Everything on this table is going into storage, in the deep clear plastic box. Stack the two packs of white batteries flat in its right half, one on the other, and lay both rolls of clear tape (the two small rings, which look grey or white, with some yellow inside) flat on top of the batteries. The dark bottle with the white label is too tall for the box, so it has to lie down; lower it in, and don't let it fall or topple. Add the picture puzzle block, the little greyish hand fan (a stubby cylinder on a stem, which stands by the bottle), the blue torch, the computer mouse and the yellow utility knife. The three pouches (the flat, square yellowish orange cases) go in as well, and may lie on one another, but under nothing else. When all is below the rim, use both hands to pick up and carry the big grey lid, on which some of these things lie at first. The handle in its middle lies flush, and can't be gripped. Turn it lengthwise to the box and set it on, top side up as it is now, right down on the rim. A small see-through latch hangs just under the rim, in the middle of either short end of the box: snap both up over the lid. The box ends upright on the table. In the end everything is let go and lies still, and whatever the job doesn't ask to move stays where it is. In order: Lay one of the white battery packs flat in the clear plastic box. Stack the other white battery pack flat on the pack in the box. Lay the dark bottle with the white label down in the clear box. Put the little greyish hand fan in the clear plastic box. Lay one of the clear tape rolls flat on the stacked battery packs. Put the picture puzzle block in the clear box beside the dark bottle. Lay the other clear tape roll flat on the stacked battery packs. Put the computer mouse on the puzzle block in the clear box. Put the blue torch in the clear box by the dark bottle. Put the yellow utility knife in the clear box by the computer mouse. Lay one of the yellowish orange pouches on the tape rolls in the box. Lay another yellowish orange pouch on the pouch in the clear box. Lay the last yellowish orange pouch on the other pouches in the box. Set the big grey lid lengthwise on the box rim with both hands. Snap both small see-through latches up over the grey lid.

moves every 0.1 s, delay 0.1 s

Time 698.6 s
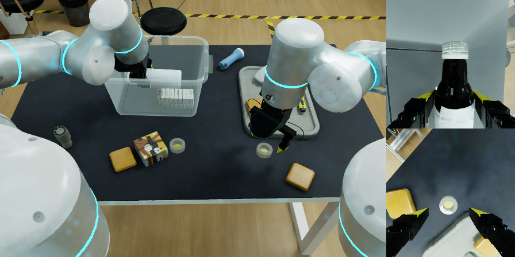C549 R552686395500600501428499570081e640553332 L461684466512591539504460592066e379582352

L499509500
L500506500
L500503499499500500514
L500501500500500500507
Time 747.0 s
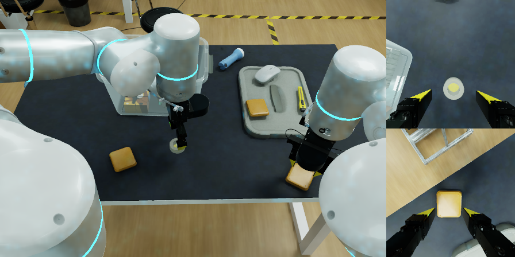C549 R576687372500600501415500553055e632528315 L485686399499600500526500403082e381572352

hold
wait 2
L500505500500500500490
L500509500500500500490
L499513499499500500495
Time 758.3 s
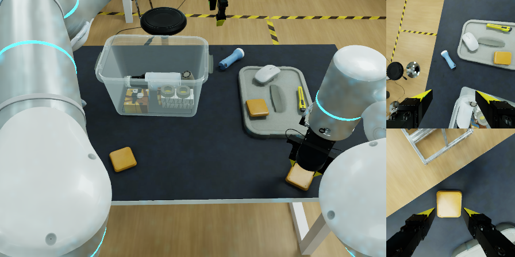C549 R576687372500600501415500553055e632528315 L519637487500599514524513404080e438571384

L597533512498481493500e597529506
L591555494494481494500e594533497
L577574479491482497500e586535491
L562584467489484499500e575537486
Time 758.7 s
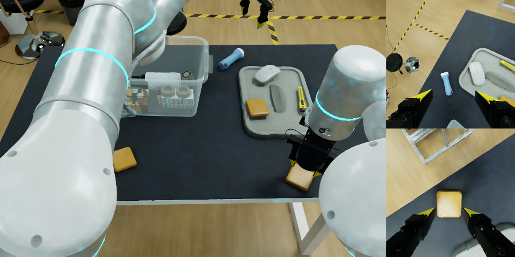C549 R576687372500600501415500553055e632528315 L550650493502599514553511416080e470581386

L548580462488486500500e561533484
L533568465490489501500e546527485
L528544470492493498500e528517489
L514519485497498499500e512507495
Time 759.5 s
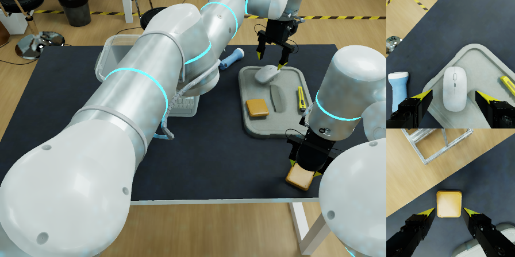C549 R576687372500600501415500553055e632528315 L566680479500600500569500427080e494593380

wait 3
L500505498
L499510496
L495514499
L494512502
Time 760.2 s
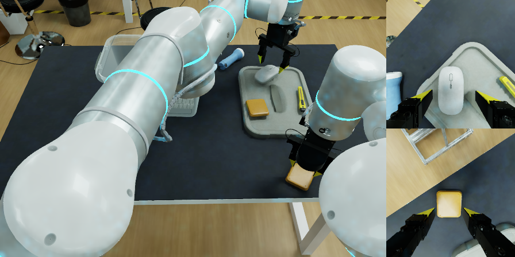C549 R576687372500600501415500553055e632528315 L568682478501600499568499427080e493594381

L498508501
L498509500
L499510500
L499510500
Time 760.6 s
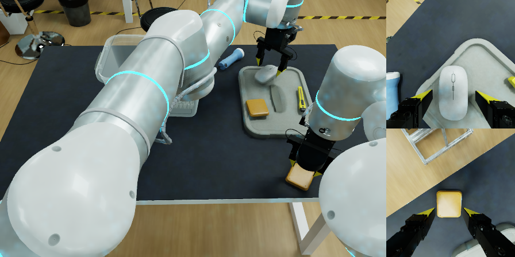C549 R576687372500600501415500553055e632528315 L566686478500600500568500427080e493596380

L499510499
L500508499
L499506500
L500503500499500500460
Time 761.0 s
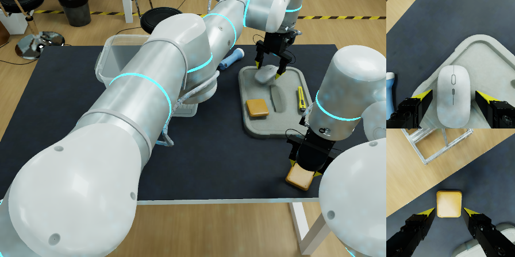C549 R576687372500600501415500553055e632528315 L566690478499600500568500427080e495597380

L500501500499501500460
L504500498499499498460e500501500
L500501499500499499460e496502502
L496501501501500501460
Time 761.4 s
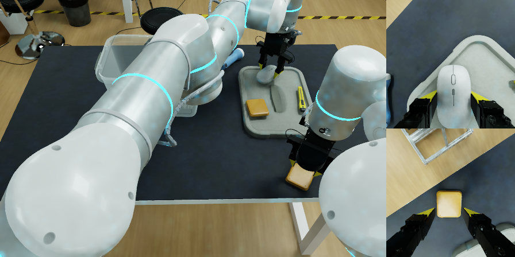C549 R576687372500600501415500553055e632528315 L568690478501600499568498427055e497597379

L493501503501500503460
L497496501
L503493498e492501504
L500489501e489500505
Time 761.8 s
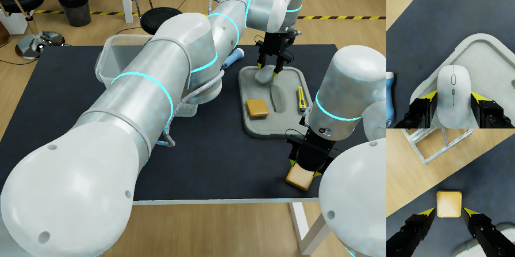C549 R576687372500600501415500553055e632528315 L566690478499600499568500427055e497596379

L503484502
L501483503
L499486502
L499491502
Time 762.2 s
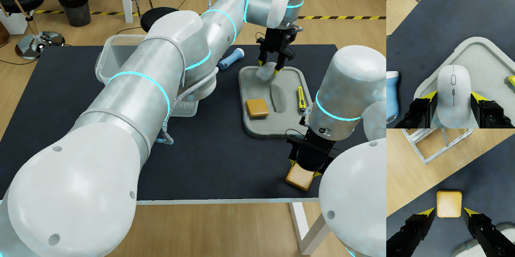C549 R576687372500600501415500553055e632528315 L566686478499600499568500427055e493596380

L500495502
L499498502
hold
hold
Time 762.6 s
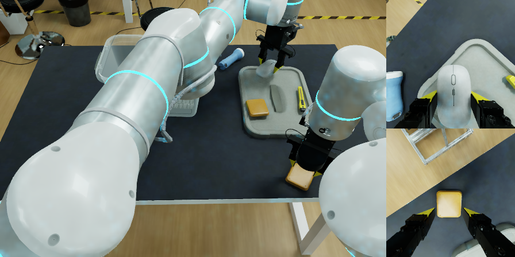C549 R576687372500600501415500553055e632528315 L566684478499600500568501427055e493595381

hold
hold
hold
hold
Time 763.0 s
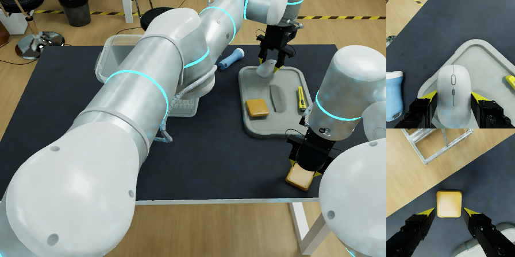C549 R576687372500600501415500553055e632528315 L566684478499600500568500427055e492595381

L498492504501502499490e494498503
L490472515504506498490e482490507
L474446531508510499490e466478513
L452426542511514501490e448468516
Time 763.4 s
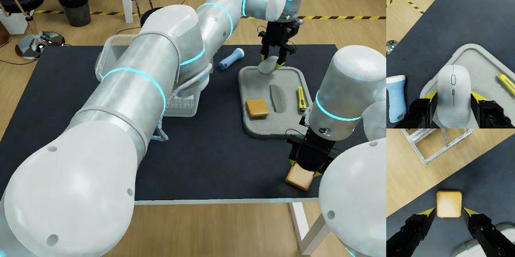C549 R576687372500600501415500553055e632528315 L567680479502600500565499424055e491594381

L436413542511517501490e431460516
L418413534511519502490e416455511
L400425521509519504490e403453503
L380449504505519508490e395456493
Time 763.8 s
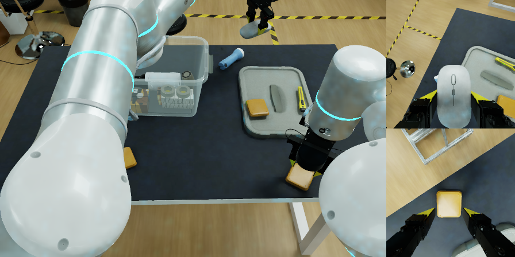C549 R576687372500600501415500553055e632528315 L550651491505599512542509410055e468581387

L371475485500518509490e394463482
L370496467495517509490e396469472
L375512452491514507490e402476464
L388523444490511504490e412483460
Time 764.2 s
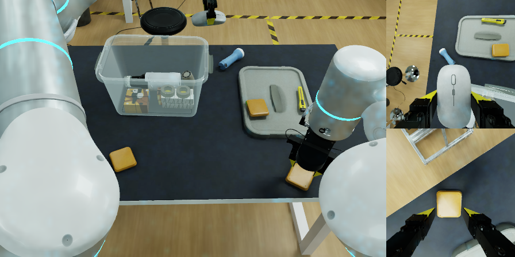C549 R576687372500600501415500553055e632528315 L510638485502599511512511401055e430567382

L406527442490508503490e427489460
L429525448490506502490e445493466
L456516465493503500490e467497477
L479507485e484498489
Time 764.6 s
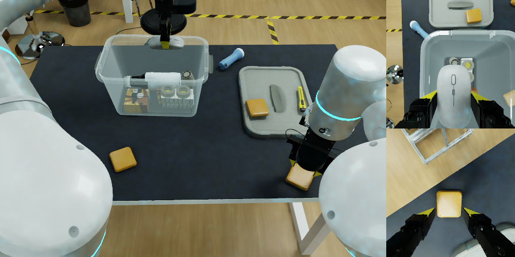C549 R576687372500600501415500553055e632528315 L474648463499600496496496400055e402562368

L492502495
L499500498
hold
hold
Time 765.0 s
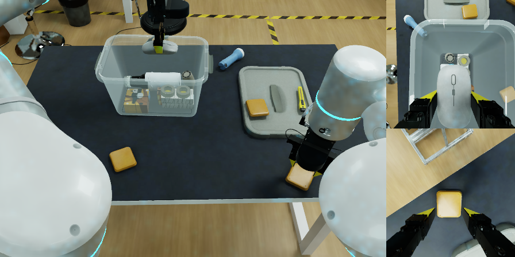C549 R576687372500600501415500553055e632528315 L471649460500600494496494400055e398562365

hold
L491507498e495501496
L473528493501500501490e482508489
L452554483e469517480
L441572470e462523473
L445572462e464523472
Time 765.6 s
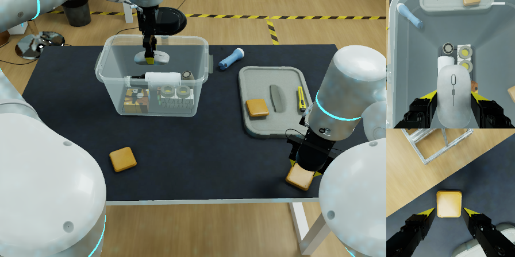C549 R576687372500600501415500553055e632528315 L461662458500600497495497400055e392566361

L462553467e475517479
L482526481e488508489
L495507494
hold
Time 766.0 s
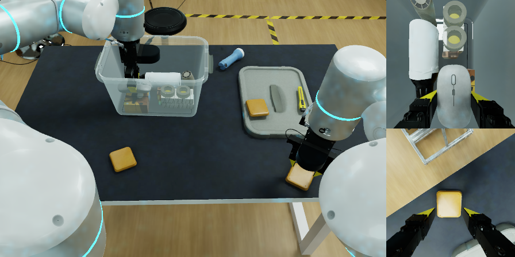C549 R576687372500600501415500553055e632528315 L449679448499600495497495400055e383572355

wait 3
L501504500
L501507499
L500510498
L500507499
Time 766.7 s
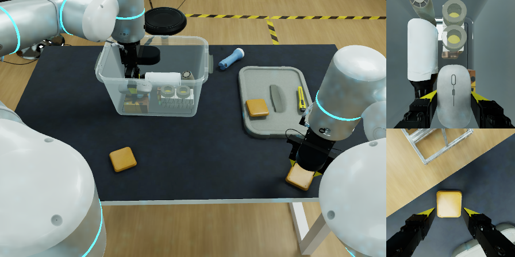C549 R576687372500600501415500553055e632528315 L449680448499600496496495400055e383573354

L501506500
L501506501
L500506500
L500504500499500500514
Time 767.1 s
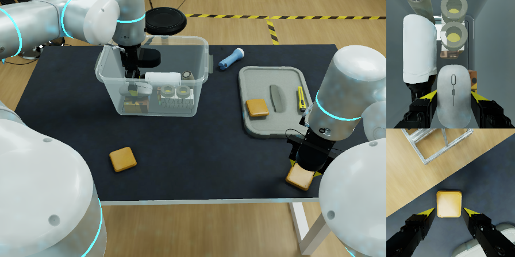C549 R576687372500600501415500553055e632528315 L449682448499600495496495400055e383574355

L500502500499500500507
L500501500500500500505
hold
hold
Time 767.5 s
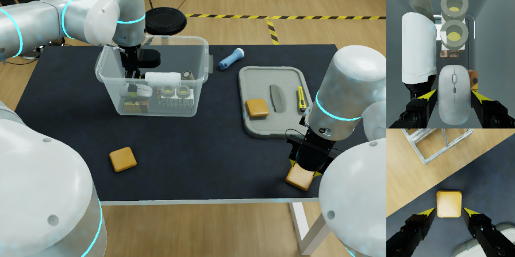C549 R576687372500600501415500553055e632528315 L449683448499600495496495400062e383574355

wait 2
L500494500
L500489501
L501484502
L500483502
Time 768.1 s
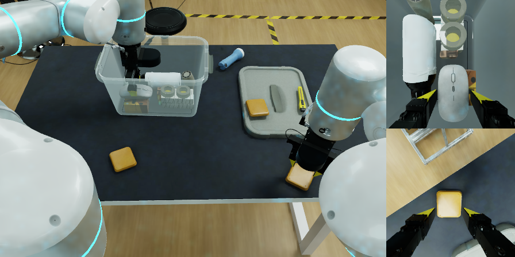C549 R576687372500600501415500553055e632528315 L449681448499600495496495400062e383573355

L500489502
L500494501
L500498500
hold
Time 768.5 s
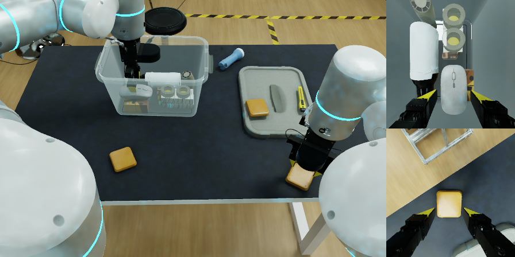C549 R576687372500600501415500553055e632528315 L449678448499600495496495400062e384571355

hold
L509488509e507497507
L534464528501500501500e526489523
L570438546e550483540
L602427547503502499500e566483549
L609437533502502497500e568489545
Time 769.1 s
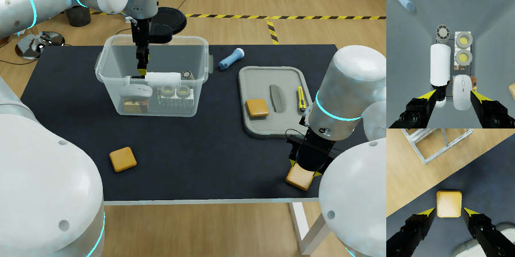C549 R576687372500600501415500553055e632528315 L462663458497600494498494400062e394567363

L584460517500503497500e551495531
L543483507e527500515
L514496504
L501500502
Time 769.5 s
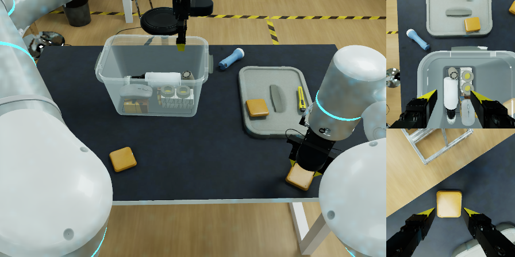C549 R576687372500600501415500553055e632528315 L488649464499600495495495400062e410564373

hold
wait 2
L503498505501499500500e504500502
L511490519505497501500e512501506
L524478537510495501500e524501512
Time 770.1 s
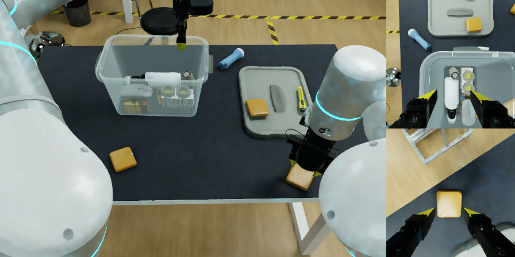C549 R576687372500600501415500553055e632528315 L488649465499600495496495400062e411564374

L540466550514494500500e537502517
L551459559516491499500e548505520
L561456562517489498500e558508522
L567459560516486496500e567512521
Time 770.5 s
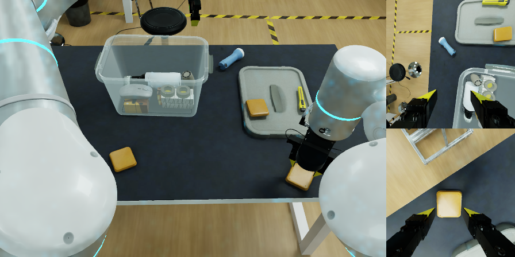C549 R576687372500600501415500553055e632528315 L497638484495599513508514401062e422565379

L569469553513484494500e572516518
L567485544510483493500e575520514
L562507533506481492500e575524509
L556531520502481492500e573528504
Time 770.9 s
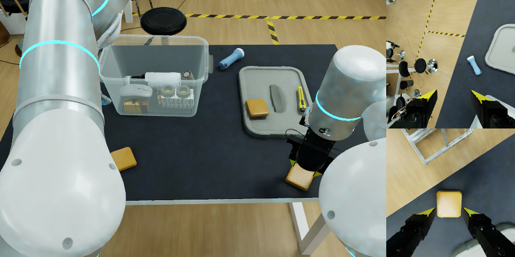C549 R576687372500600501415500553055e632528315 L518625509491593534536535413062e450571386

L548553506497481494500e570530500
L542572492493482497500e567530495
L537584480491484498500e559531493
L534584471490486497500e547528491
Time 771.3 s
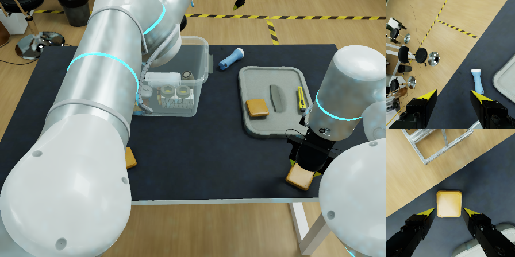C549 R576687372500600501415500553055e632528315 L530645514484594531560534427062e475581386

L524577469491489499500e536523491
L520564469492492499500e526518492
L512541479495496500500e515511495
L505519490e507505497
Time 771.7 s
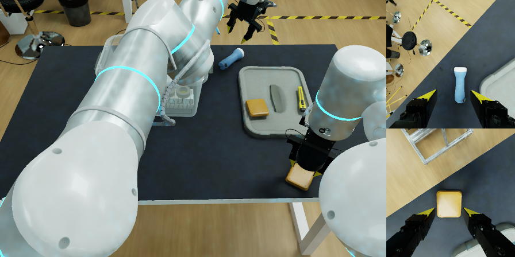C549 R576687372500600501415500553055e632528315 L537671504481596518570527434062e488589383

L502505497
hold
hold
hold
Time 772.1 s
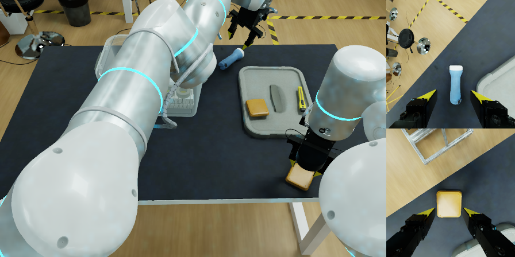C549 R576687372500600501415500553055e632528315 L538674502480597517570526434062e489590383

hold
L500507501e503502499
L499521502500502500500e508507497
L500528498e509509497
L501521495e506507498
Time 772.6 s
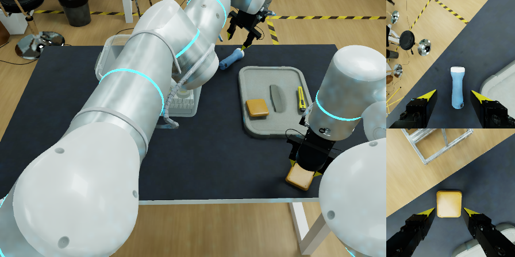C549 R576687372500600501415500553055e632528315 L537678504480596519569527433062e490591382

L503508496
L504500499
hold
hold
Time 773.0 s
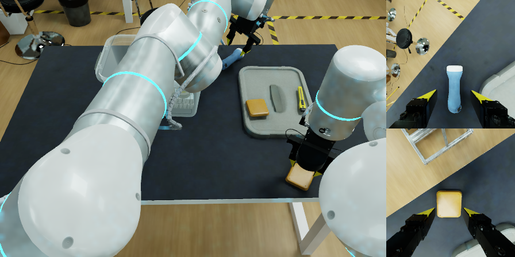C549 R576687372500600501415500553055e632528315 L537681502481597518570526433062e492593382

hold
hold
hold
hold
L499506500500500500484
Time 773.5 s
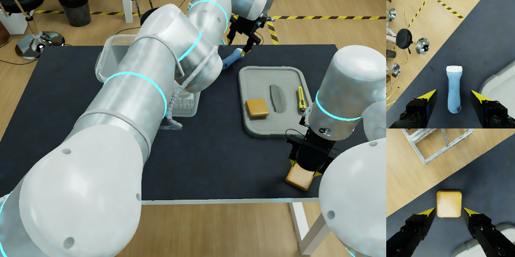C549 R576687372500600501415500553054e632528315 L538681502481597518569526433062e492593382

L499511501500500500484
L497514501500500500491
L500514501
L500513502e498517500
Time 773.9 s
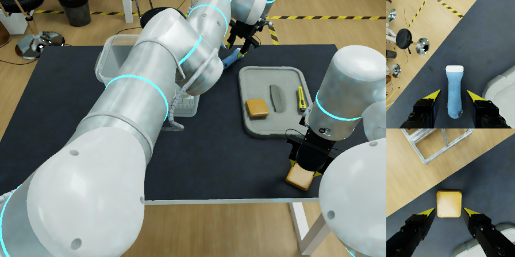C549 R576687372500600501415500553054e632528315 L537684503480596518569527433047e492595382

L501512502e499518500
L504505502
L508503501499500497500
L507505501
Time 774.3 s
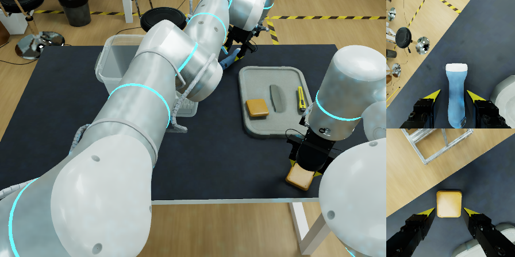C549 R576687372500600501415500553054e632528315 L534690504479596519568528433047e492601382

L505507500
L506507499
L506506500
L504504501
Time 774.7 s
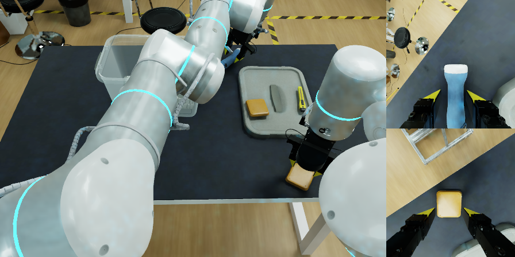C549 R576687372500600501415500553054e632528315 L535692504480596518569527432047e492603382

L502502501499499500460
L502499501499499500460
L501499501499499500468
L500500501499499500471
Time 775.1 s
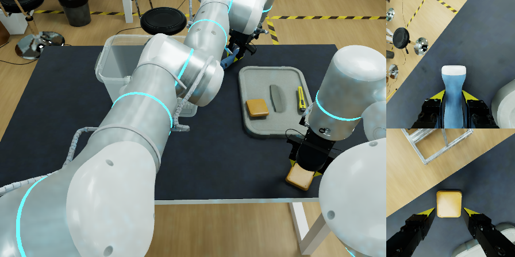C549 R576687372500600501415500553054e632528315 L535693504482597518569526432030e492605381

L500500501499499500471
L501500501499500501471
L501495501
L500492501
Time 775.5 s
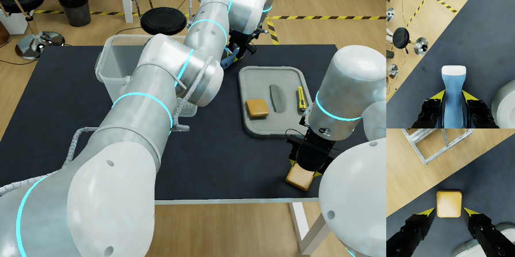C549 R576687372500600501415500553054e632528315 L536693504482597518569526433030e492605381

L500489502
L499486503e501488502
L499486503e501488502
L497487502
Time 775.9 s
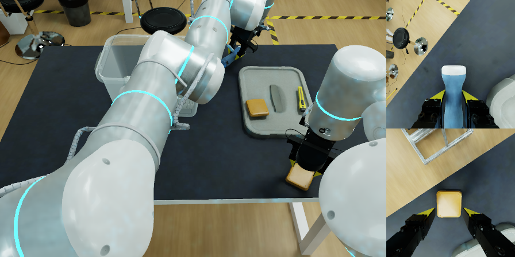C549 R576687372500600501415500553054e632528315 L536690504481597518569526432029e492604382

L496493501
L498496502
L499498502
L499498501
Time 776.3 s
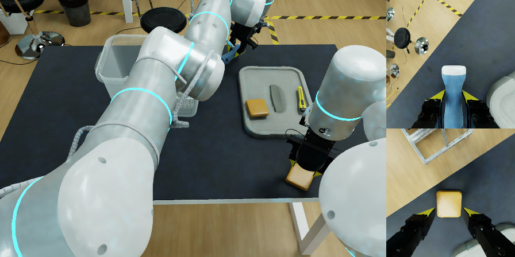C549 R576687372500600501415500553054e632528315 L536687504481597517569526432029e492602382

L499498501
L499498502
L499499501
hold
hold
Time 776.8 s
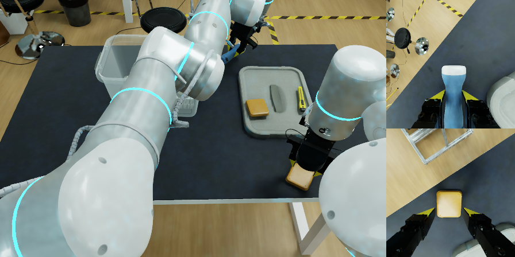C549 R576687372500600501415500553054e632528315 L536687504481597517569526432029e492601382

L501495502e499499501
L503482508502501499490e498495502
L506463515505503498490e495489503
L509442522507505498490e492482505
L506423529510507499490e490476506
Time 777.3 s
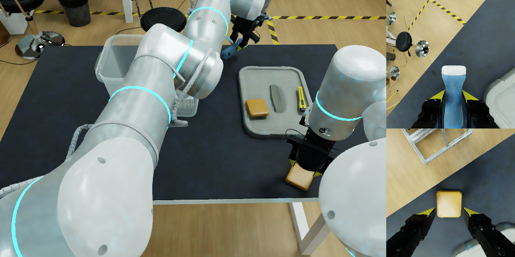C549 R576687372500600501415500553054e632528315 L538679507484596521567526431029e490599383

L507410529511508498490e485472507
L503402527512509499490e481470507
L497397524512511500490e477468507
L492397520512512502490e473467506
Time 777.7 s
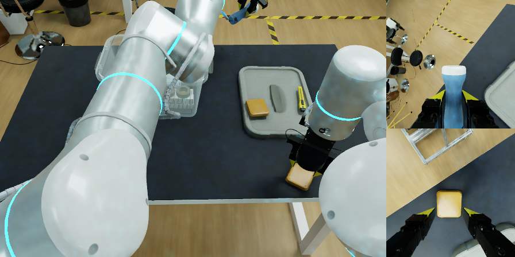C549 R576687372500600501415500553054e632528315 L543645516492594534559532426029e485589385

L488400514512511502490e469467506
L487409505510512503490e463470505
L477423500509513506490e458472504
L476438494507513505490e454475502
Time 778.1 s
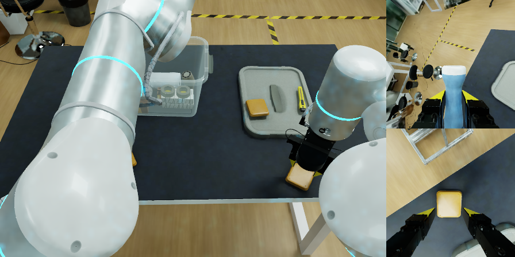C549 R576687372500600501415500553054e632528315 L542608519499588547545542421029e473578387

L467458489505512508490e450479501
L461474486503511509490e449482499
L459488483500511509490e448487497
L457506480497511509490e450491495
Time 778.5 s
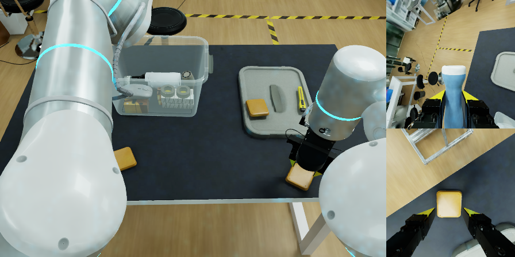C549 R576687372500600501415500553054e632528315 L534593513503587550526548416029e455570387

L459520477495510508490e451496494
L458530475494509508490e452499493
L460537473493508507490e456502492
L463539474492507506490e461504492
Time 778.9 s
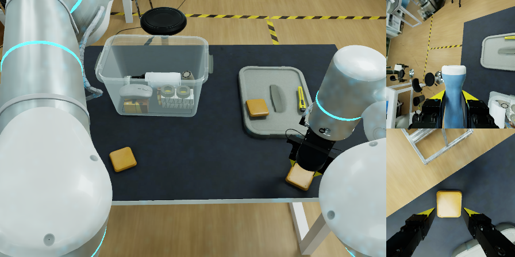C549 R576687372500600501415500553054e632528315 L521600502503591542508542410029e438569385

L468538475492506505490e467505492
L474534478493505504490e474505493
L481527483495504503490e480504494
L488517490497502502490e488503496
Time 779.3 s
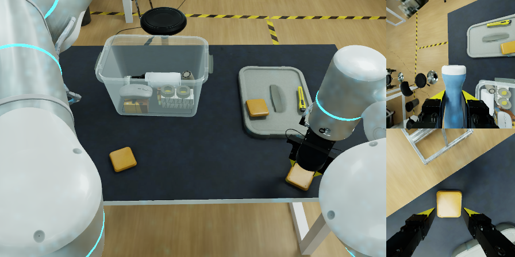C549 R576687372500600501415500553054e632528315 L511613493501595533497533405029e426570382

L494507496e494501498
L499501499
hold
hold
